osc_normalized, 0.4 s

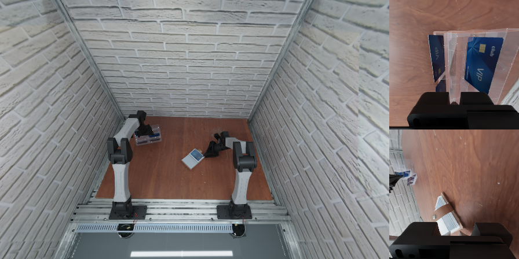R 355 -156 30, 10 75 -65, -12 -64 -76, 19. L 521 249 73, 20 -1 -98, 95 25 19, 0. Camera -118 -52 935, 62 -2 -78, -1 -100 2

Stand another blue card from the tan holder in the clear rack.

[-0.005, 0.002, -0.011, 0.005, 0.013, 0.000, 0.47, 0.003, -0.006, 0.003, -0.003, 0.000, -0.011, 0.62]
